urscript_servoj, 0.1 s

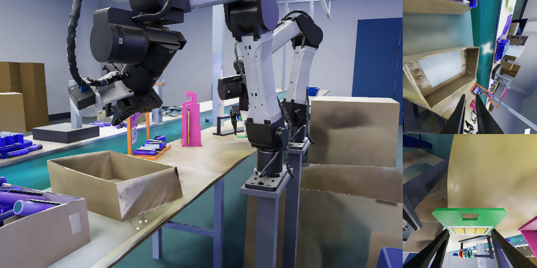R joints 45 80 45 -63 18 -68, 162 -134 55, 12 -32 -94, 92 39 -2, 69. L joints 71 106 92 -74 46 -8, 230 513 179, 68 -22 -70, 69 -12 71, 19. Camera -165 1025 258, 39 -90 -18, -92 -39 0
servoj([0.7787, 1.4046, 0.7812, -1.0965, 0.3148, -1.1789]) # right
rq_move(65) # right
servoj([1.2306, 1.8500, 1.5993, -1.2850, 0.7946, -0.1385]) # left
rq_move(203) # left

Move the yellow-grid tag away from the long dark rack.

servoj([0.9822, 1.4118, 0.8115, -1.0010, 0.3596, -1.4346]) # right
rq_move(79) # right
rq_move(201) # left
